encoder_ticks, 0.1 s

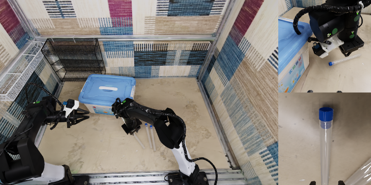R joints 49 121 98 -76 3 15, 245 -34 66, -9 -16 -98, 57 -82 8, 25. L joints 14 83 64 -73 72 92, 269 207 235, 22 -92 -32, -97 -23 0, 24. Camera -122 -53 886, 63 -2 -77, -3 -100 0
2601,3430,3164,1181,2078,2215,25,2212,2989,2781,1221,2865,3096,24

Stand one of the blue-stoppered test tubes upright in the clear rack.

2601,3443,3170,1148,2075,2220,26,2211,2985,2779,1219,2866,3097,25
